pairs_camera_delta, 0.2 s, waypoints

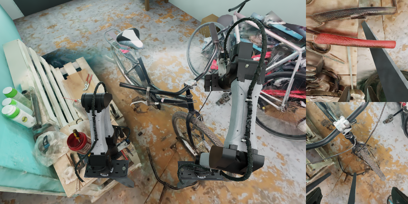R 270 -66 680, 3 7 100, 100 1 -3, 93. L -236 338 1012, -4 60 80, 65 62 -44, 25. Camera 1111, -3 -53 -85

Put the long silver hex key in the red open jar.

R: grip=+1 | L: position x=-6 y=-10 z=+17 rotation rx=+3.6 ry=-3.2 rz=+1.4 grip=+1
